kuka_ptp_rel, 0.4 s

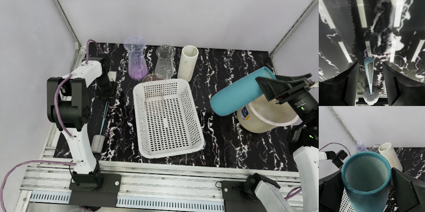R joints -22 56 38 36 -54 44, 312 -261 358, 81 56 19, 57 -67 -48, 75. L joints 2 122 89 -58 0 3, 358 322 27, -1 0 -100, -3 -100 0, 38. Camera -38 57 810, 45 1 -89, 6 -100 2

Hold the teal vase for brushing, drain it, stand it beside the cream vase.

R: PTP_REL {A1 -3.57, A2 1.09, A3 -3.37, A4 3.68, A5 5.37, A6 9.77}
R: GRIP(33.8)
L: PTP_REL {A1 -0.33, A2 -1.92, A3 6.50, A4 -7.35, A5 0.03, A6 -0.15}
